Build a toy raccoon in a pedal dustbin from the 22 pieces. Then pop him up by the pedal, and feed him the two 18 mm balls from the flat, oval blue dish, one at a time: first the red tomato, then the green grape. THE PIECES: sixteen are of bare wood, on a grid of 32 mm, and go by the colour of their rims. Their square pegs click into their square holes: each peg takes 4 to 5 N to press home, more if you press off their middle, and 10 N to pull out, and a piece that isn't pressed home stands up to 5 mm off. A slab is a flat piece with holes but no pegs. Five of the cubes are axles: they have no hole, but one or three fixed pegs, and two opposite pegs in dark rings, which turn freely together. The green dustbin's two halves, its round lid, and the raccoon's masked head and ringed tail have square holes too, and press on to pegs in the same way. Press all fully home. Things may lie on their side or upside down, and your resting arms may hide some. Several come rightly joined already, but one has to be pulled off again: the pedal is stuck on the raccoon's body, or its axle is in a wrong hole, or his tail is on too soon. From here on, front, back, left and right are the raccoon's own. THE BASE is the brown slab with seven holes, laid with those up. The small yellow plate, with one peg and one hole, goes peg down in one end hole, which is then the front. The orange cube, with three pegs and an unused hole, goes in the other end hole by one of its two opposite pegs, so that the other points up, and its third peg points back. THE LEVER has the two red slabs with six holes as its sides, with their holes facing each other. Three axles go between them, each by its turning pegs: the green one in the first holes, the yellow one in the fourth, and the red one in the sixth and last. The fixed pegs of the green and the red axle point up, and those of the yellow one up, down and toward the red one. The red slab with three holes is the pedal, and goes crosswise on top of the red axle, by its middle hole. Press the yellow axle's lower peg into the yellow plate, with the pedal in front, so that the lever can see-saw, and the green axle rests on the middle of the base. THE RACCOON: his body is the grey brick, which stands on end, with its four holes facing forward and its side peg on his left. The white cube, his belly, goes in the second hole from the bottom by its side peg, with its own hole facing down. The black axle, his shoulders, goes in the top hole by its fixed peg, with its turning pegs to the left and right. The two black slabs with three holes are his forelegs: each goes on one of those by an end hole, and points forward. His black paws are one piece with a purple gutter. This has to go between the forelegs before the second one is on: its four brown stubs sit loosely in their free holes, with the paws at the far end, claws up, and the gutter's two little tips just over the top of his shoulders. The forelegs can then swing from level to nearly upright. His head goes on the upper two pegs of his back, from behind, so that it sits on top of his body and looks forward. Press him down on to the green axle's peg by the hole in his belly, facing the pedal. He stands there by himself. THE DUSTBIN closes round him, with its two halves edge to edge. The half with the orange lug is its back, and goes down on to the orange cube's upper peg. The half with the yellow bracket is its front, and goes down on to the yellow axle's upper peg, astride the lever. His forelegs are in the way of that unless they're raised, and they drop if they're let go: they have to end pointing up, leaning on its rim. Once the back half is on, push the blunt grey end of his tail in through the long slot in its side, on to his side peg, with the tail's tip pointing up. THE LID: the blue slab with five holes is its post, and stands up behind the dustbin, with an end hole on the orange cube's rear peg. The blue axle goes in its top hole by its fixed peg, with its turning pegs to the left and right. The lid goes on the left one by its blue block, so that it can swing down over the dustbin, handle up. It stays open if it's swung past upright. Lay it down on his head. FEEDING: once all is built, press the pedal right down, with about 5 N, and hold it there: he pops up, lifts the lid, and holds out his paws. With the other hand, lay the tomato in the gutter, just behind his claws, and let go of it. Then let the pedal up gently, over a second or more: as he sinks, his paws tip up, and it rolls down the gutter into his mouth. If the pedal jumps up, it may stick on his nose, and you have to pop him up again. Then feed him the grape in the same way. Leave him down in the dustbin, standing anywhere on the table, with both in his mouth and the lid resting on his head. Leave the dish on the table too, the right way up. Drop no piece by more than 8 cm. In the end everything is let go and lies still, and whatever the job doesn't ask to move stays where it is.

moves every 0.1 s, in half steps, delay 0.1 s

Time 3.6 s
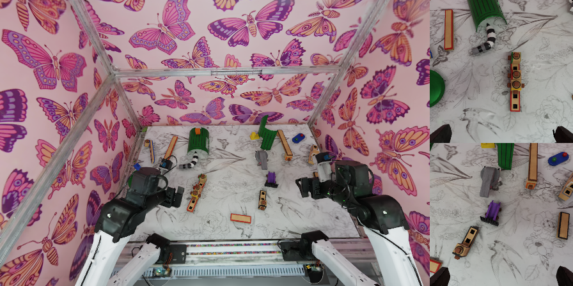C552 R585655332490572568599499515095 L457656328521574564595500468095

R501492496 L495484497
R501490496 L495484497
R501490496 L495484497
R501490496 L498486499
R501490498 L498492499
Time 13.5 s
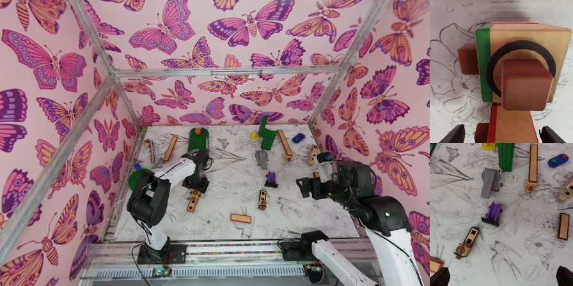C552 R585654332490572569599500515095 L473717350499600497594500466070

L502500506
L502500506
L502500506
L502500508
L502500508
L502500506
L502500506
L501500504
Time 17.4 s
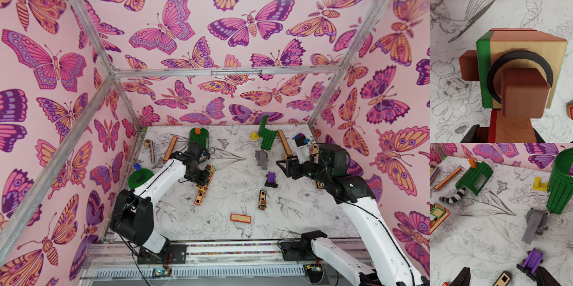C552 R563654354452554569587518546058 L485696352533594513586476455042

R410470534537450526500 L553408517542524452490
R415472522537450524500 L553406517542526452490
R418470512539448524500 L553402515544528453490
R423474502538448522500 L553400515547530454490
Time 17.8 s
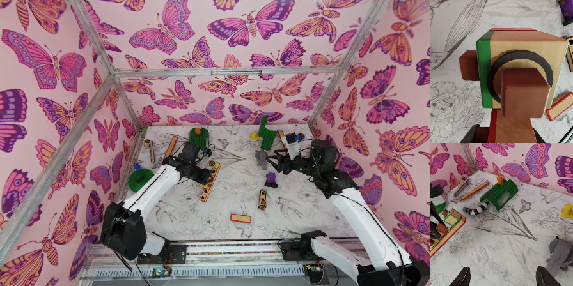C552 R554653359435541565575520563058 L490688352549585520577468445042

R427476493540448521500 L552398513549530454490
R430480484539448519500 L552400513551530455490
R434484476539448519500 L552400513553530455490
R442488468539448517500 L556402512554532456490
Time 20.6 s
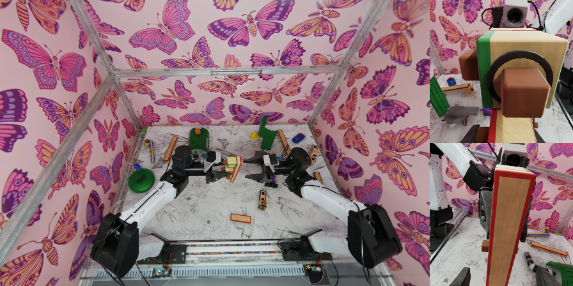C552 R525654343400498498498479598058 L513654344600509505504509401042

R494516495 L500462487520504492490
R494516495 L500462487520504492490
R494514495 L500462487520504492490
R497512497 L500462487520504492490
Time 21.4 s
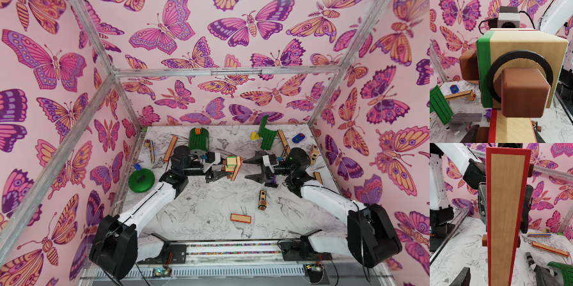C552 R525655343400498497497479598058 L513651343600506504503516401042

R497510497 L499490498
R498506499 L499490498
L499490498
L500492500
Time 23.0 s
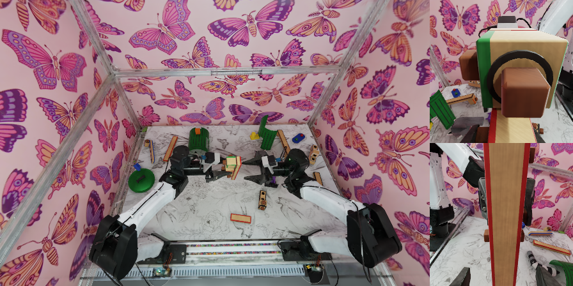C552 R524656342400498497498480598058 L513649343600504503502519402042

R466500504499500502500
R467492510
R474482512503504503500
R476478510505504503500
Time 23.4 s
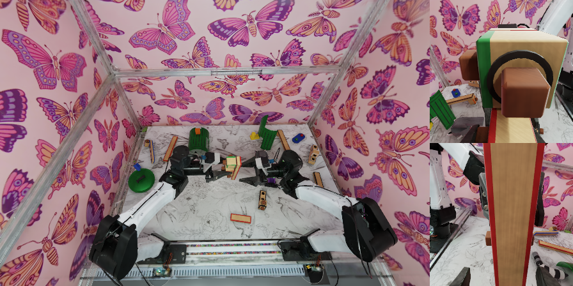C552 R519659342400499495496483598058 L513649343600504503502519402042

R478476511505504503500
R485478511505504503500
R485480511
R483480512
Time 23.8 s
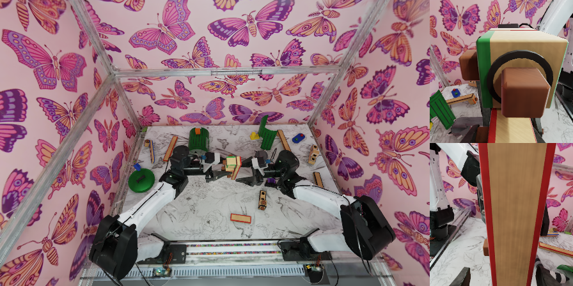C552 R516659342400499496496483598058 L513649343600504503502519402042

R480480510
R484480509
R490480509
R495480510
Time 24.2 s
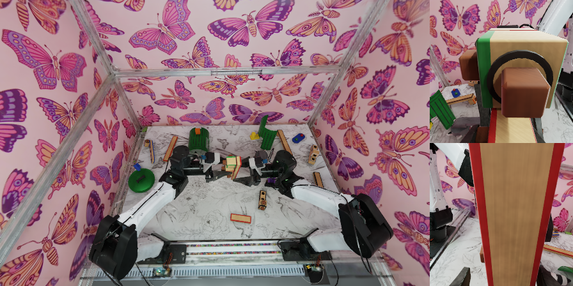C552 R513659342400499496496483598058 L513649343600504503502519402042

R497478509
R497480509
R498480507
R498480507
R498480507
R498480507
R498480507
R498480507
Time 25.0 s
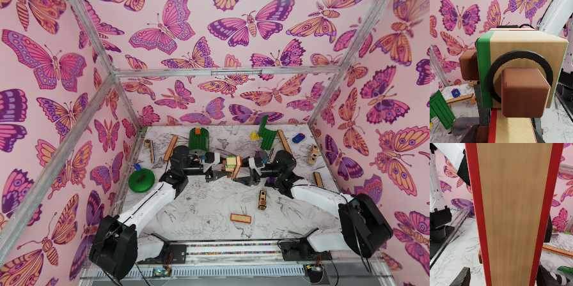C552 R513658342400499497497483598058 L513649343600504503502519402042

R498482507
R499490504
hold
hold
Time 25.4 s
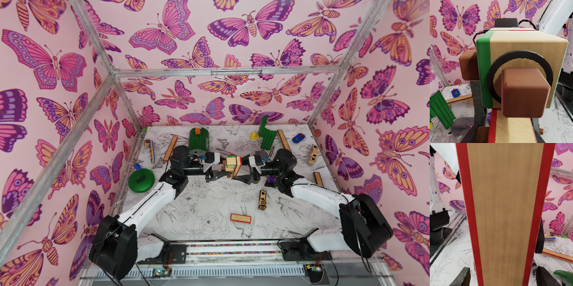C552 R513656343400498497497480598058 L513649343600504503502519402042

hold
R501500502498500501460
R500500500498500501460
R500500500498500501461
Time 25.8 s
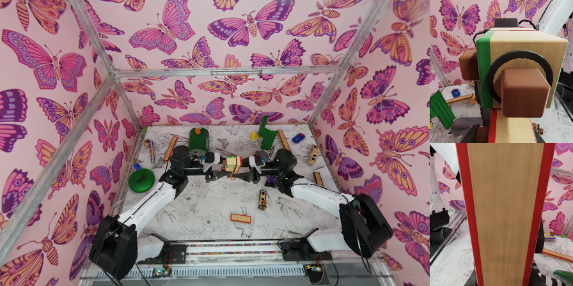C552 R513656343400498497497480598035 L513649343600504503502519402042

R501500502500502500470
R501500502498502501470
R501500502498502501470
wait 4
R504500507 L494500502500498500490
R510498512500504500490 L490498507
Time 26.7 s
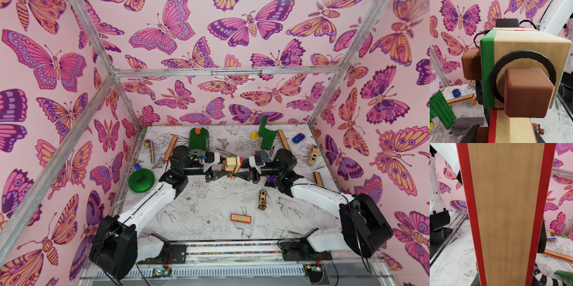C552 R513656343400498496497480598031 L513649343600504503503519402042

R512496513502506501490 L488498508500496500490
R512496513502506501490 L487498506
R515496514502506501490 L485496507500496500490
R517496516502506501490 L484496509
R517494516502506501490 L482496510
R517494516504508501490 L482496510502494499490
R520494517504508501490 L480496510502494499490
R520494517504508501490 L480496510502494499490
R522494518505508503490 L479494513502494499490
R523492520505508503490 L477494513502492499490
R522494518505508503490 L478494511502492499490
R522494518504508501490 L479496513502492499490
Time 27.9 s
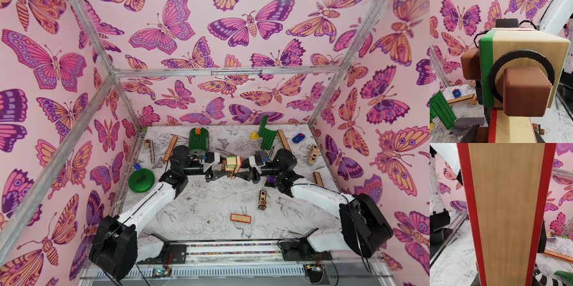C552 R513656343400498496497480598031 L513649343600504504503519402042

R523498514502506501490 L476498510500496500490
R526500511500504500490 L475500506
R527504506 L473502502498498501490
R528506502499500498490 L472504498499500502490
R528506502 L474504497
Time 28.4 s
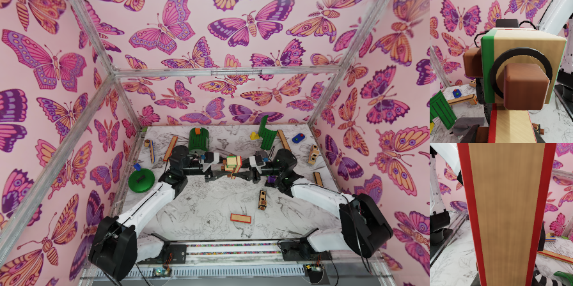C552 R514655343400497497498480598031 L511648343600504504503520402042

R516506491 L489510493
R510504484 L494520502495500504490
R508502485 L496524507493498504490
R508502485 L497524509493498504490
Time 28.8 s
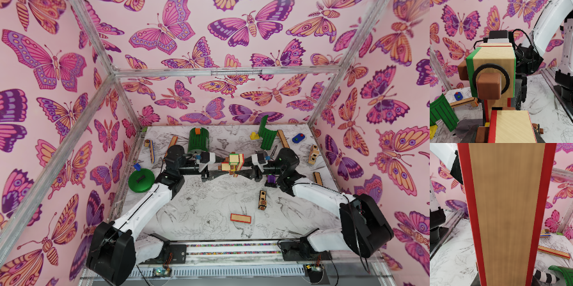C552 R516656345400498500500481598031 L509646341600502503502522402042

R508502485 L497524509493498504490
R508502485 L497524509493496504490
R508502485 L495524512493496504490
R508502485 L495524512493496504490
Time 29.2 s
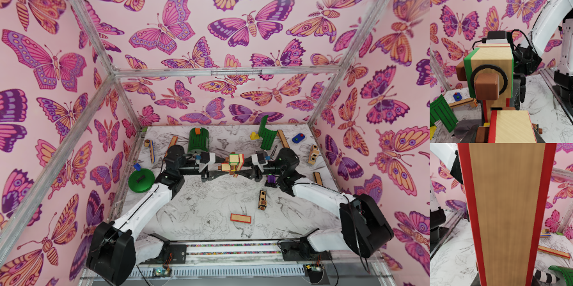C552 R516656345400498500500481598031 L509646341600502502501522402042

R508502485 L495524512493496504490
R509500487 L495524512493496504490
R506498492 L495526512493496504490
R503498497 L497524511493496504490
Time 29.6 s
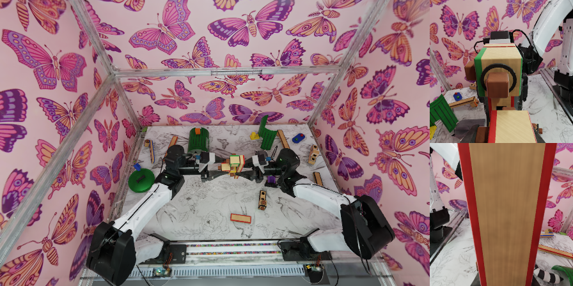C552 R516656344400498498498481598031 L509646341600502502502522402042

L499522509493498504490
L500522508493498504490
L500522508495498504490
L500520506
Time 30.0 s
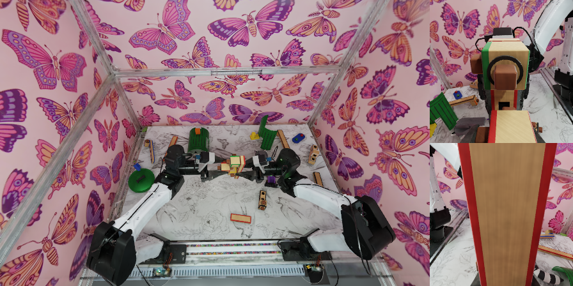C552 R516656343400498497498481598031 L509646342600503502502521402042

L500518506
L500518506
L500518506
L500518506494498502490
L500516506494498502490
L499514504
L499512502
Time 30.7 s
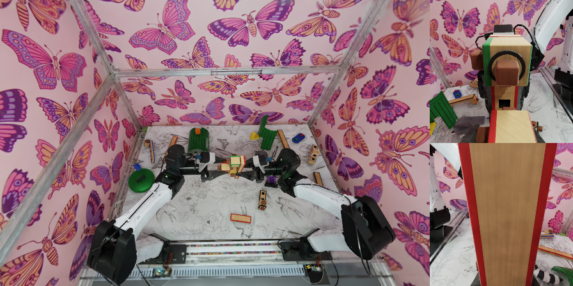C552 R516656343400498497498480598031 L509647342600503502502520402042

L499512502
L478512503
L457510503
L449524503
L453536498501502502490
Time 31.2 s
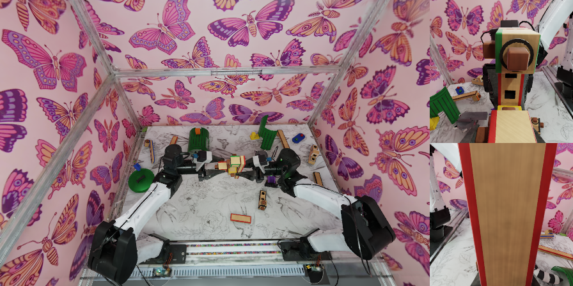C552 R516656343400498497498480598031 L505648344600504505504519402042

L472558498501506504490
L486570502503506503490
L497582509503508503490
L500586513505506503490
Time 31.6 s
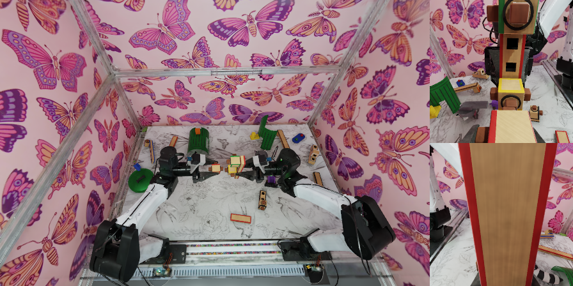C552 R516656343400498497498480598031 L500657346600506505504518402042

L500578515509504501490
L500566513513504500490
L500542506513504500490
L514522504512502498490
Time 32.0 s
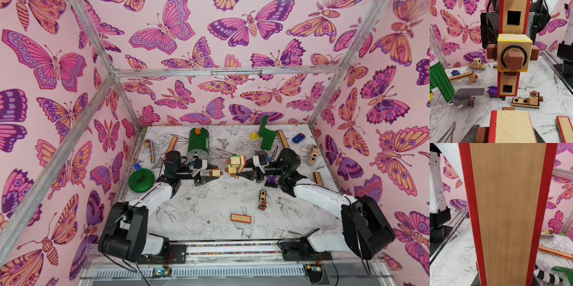C552 R516656343400498497498480598031 L500670348600508503502516401042

L527508498512502498490
L535508498508502500490
L535508498
L530506501
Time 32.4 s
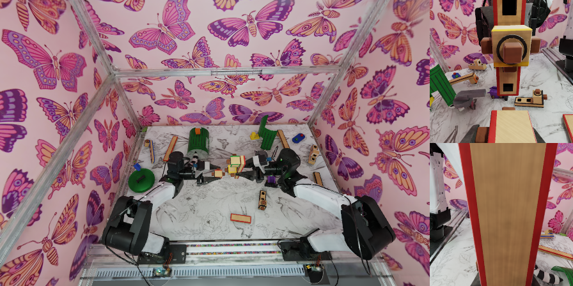C552 R516656343400498497498480598031 L503672349600507502500522402042

L525502505
L523502508
L523500508
L523498508
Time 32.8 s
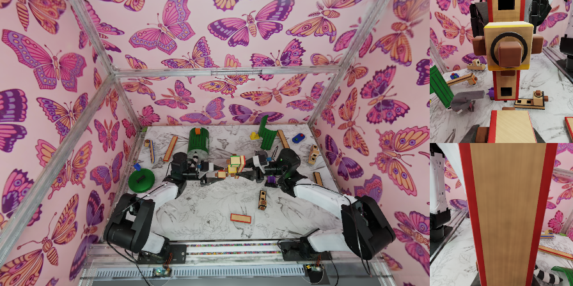C552 R516656343400498497498480598031 L506673348600508502500522403042

L521494508
L515492508
L511490507
L508490506
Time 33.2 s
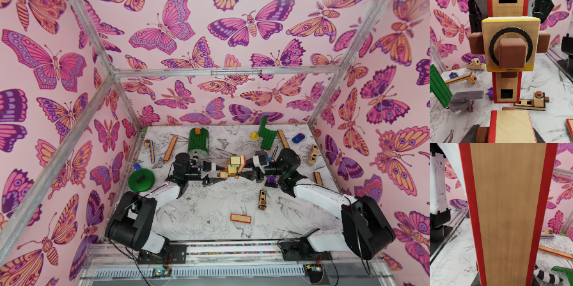C552 R516656343400498497498480598031 L508674349600509502500522402042

L508490506
L510490505
L509490503
L509490503
L507492504
L507492504
L507492504
L507492504
L507492504
L507492504
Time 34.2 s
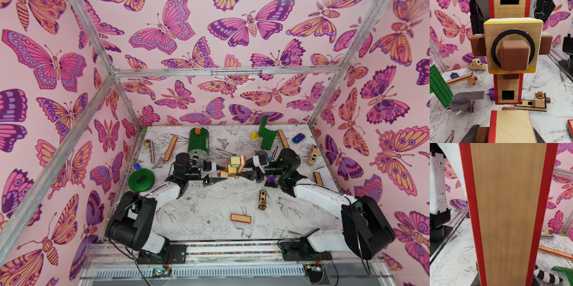C552 R516656343400498497498480598031 L509673349600508503501522402042

L505494503
hold
hold
hold
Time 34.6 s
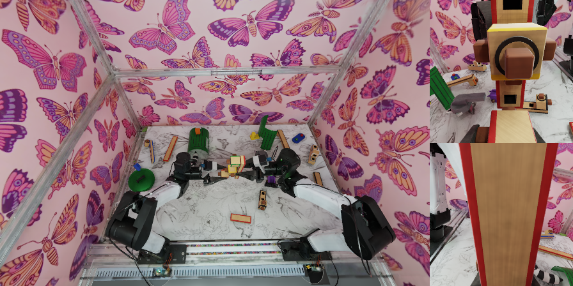C552 R516656343400498497498480598031 L509673349600508503501522402042

L506500500499500496490
L512498498498498492490
L513500496498498492490
L511502495
L505506494
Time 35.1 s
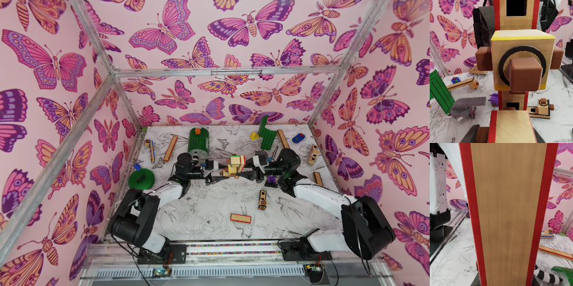C552 R516656343400498497498480598031 L512672350600505503502522403042

L498510494
L496512495
L496514495
L496516495
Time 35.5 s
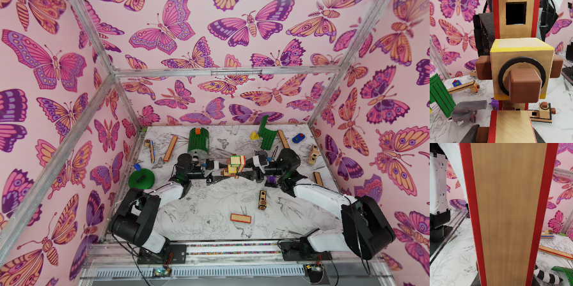C552 R516656343400498497498480598031 L512670349600503503502523403042

L496516493
L496516493
L496516493
L496516493
L496516493
L496516493
L496512495
L498506499
